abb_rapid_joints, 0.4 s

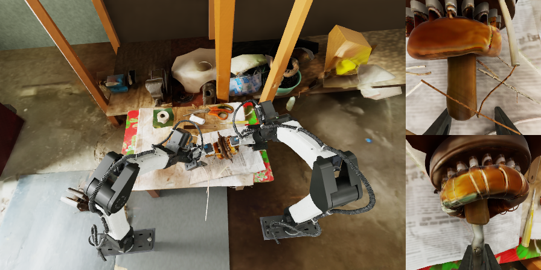R joints 12 91 63 -44 -17 -85, 325 -193 89, 22 34 -91, 96 11 27, 13. L joints -36 109 57 -4 28 41, 299 -7 24, 12 -67 -73, -99 -10 -8, 50. Camera -85 8 904, 50 -2 -87, -9 -100 -3
T_ROB_R: MoveAbsJ [12.2,91.4,63.3,-44.4,-16.7,-84.7], vmax, fine, tool0;
T_ROB_R: g_MoveTo 12.7;
T_ROB_L: MoveAbsJ [-36.4,108.8,57.0,-3.9,28.0,40.6], vmax, fine, tool0;
T_ROB_L: g_MoveTo 49.5;

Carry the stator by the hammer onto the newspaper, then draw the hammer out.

T_ROB_R: MoveAbsJ [11.9,93.5,69.5,-50.1,-13.3,-88.4], vmax, fine, tool0;
T_ROB_R: g_MoveTo 0.0;
T_ROB_L: MoveAbsJ [-32.0,97.0,62.2,-21.7,29.7,45.2], vmax, fine, tool0;
T_ROB_L: g_MoveTo 49.9;
